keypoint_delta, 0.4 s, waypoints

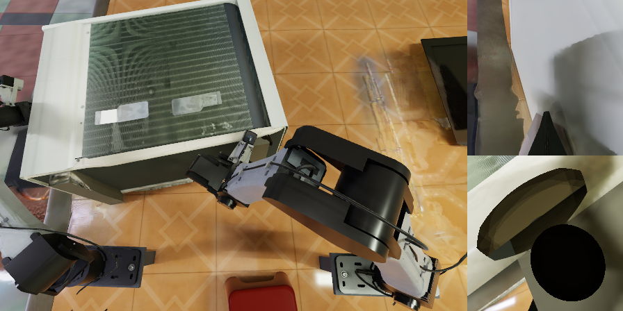R 1 636 238, 12 70 71, 91 21 -37, 0. L -627 654 414, 45 66 61, 88 -45 -16, 0. Camera 887, -1 93 36, 100 1 0

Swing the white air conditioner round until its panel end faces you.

R503500502507493505507493505 L520379462501508502423526505
